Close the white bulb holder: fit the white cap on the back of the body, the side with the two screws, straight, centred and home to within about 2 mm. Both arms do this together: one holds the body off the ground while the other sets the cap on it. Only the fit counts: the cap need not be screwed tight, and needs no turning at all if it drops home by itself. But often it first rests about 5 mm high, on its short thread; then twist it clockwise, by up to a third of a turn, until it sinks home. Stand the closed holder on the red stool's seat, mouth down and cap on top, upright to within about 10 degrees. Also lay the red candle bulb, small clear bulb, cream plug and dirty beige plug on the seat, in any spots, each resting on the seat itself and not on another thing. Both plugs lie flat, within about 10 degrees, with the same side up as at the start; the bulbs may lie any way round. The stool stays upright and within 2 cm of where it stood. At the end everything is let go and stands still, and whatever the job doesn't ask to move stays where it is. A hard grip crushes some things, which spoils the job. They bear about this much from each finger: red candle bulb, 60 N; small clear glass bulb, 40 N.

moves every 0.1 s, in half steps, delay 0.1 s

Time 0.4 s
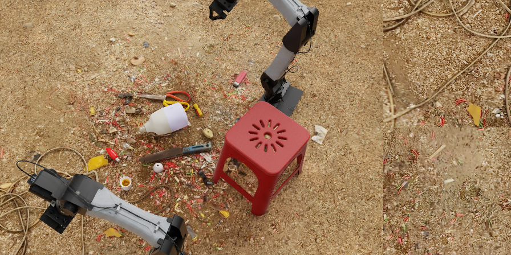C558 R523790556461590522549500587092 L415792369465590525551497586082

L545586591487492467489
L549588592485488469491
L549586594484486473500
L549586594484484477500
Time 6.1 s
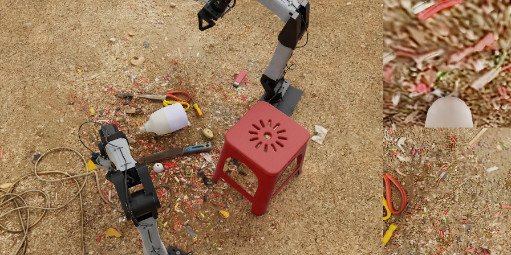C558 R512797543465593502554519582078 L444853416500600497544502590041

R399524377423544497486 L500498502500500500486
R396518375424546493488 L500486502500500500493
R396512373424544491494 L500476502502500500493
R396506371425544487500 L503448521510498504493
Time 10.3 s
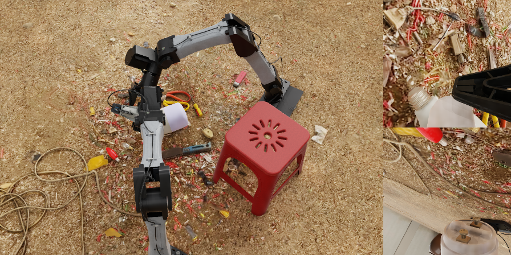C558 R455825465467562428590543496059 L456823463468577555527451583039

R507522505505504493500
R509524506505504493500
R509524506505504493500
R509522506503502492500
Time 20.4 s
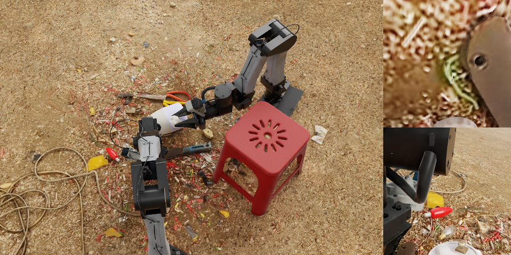C558 R485825460405509472470477593032 L470860433505599514525485596049

L500500500500500500488
L500500500500500500488
L500500500500500500488
L500500500500500500488
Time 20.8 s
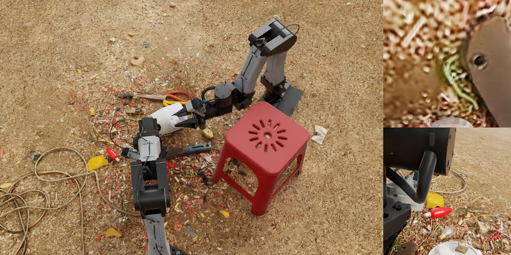C558 R485825460405509472470477593032 L470860433505599514525485596034

L500500500500500500494
L500500500500500500494
L500500500500500500494
L500500500500500500504
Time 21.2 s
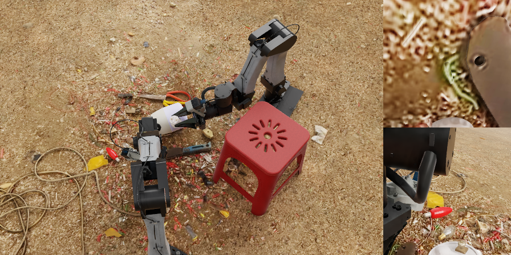C558 R485825460405509472470477593032 L470860433505599514525485596034

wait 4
L500488498
L501476496
L502438502504492499500
L504400513509486495500
L507354542519474495500
L510318575531464497500
L515306580534454502500
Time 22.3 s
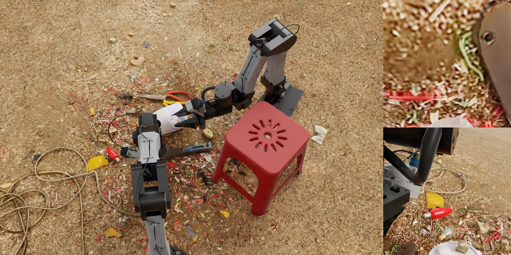C558 R484825460405509472470477593032 L471850432505599511518489598034

L516310574532446503500
L522322573531442497500
L525334577532440493500
L532382574529446485500
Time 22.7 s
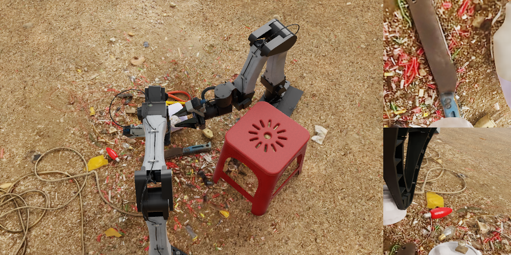C558 R484825460405509472470477593032 L476821444503597526495475597034

L536424571524454476500
L524462547516468478500
L517478531511478484500
L509480520510488490500
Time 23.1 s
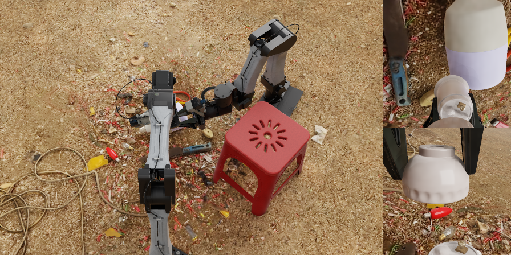C558 R484825460405509472470477593032 L482812453504593536473467590034

L506478513507494493500
L503480509507498497500
L501480508506498499500
L501480508506500499500
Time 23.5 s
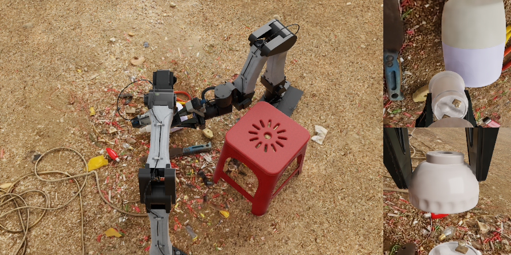C558 R484825460405509472470477593032 L482812454506593537469467589034

L501480508506500499500
L499480508506500499500
L499486506
L500492502
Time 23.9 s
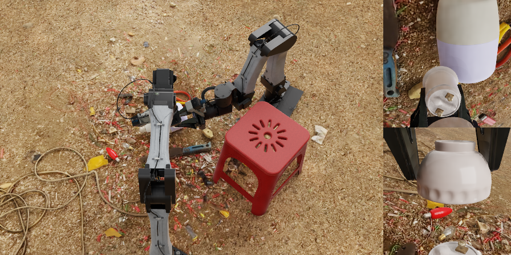C558 R484825460405509472470477593032 L483810455506592539469465588034

hold
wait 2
L500506500
L500512502502500498500
L501524504505500495500
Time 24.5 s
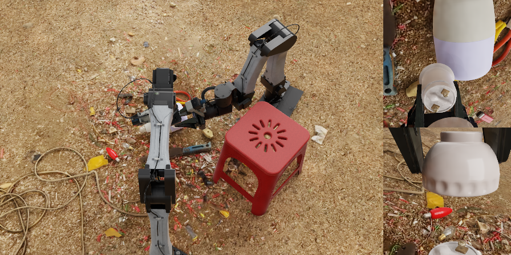C558 R484825460405509472470477593032 L483809456506591540469463588034

L504538499505500493500
L506538489503502492500
L506520487505502493500
L504504487507500495500
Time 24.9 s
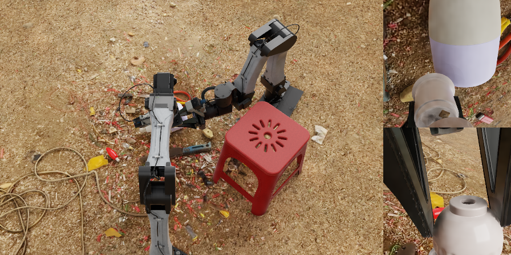C558 R484825460405509472470477593032 L484817459509590543468462587034

L500498486
L499498484
L498498486
L498498486
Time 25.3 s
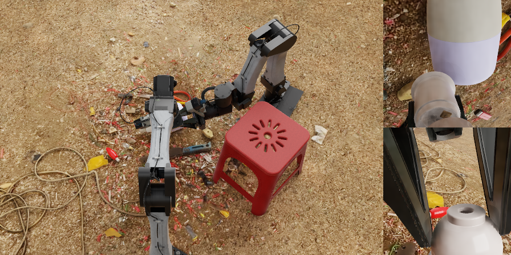C558 R484825460405509472470477593032 L485817459511589545468461586034

L498498486
L498498486
L498496489
L497494493
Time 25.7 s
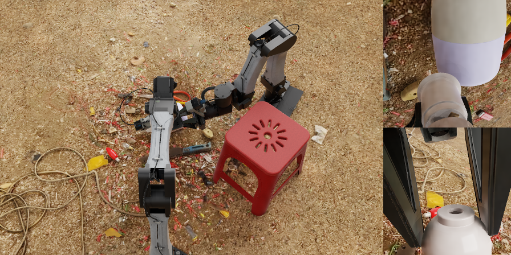C558 R484825460405509472470477593032 L485818458511589544468461586034

L496494497
L496498497
L498500500
hold
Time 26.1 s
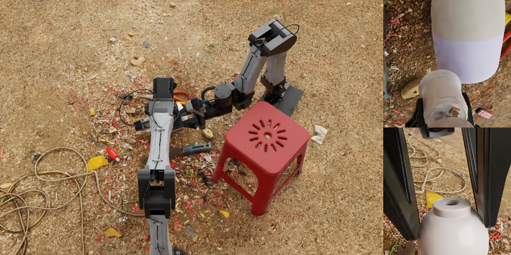C558 R484825460405509472470477593032 L485817457511589545468460586034

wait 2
L498502502
L498504502
L497508504
L497514504
L499518506
L501522506
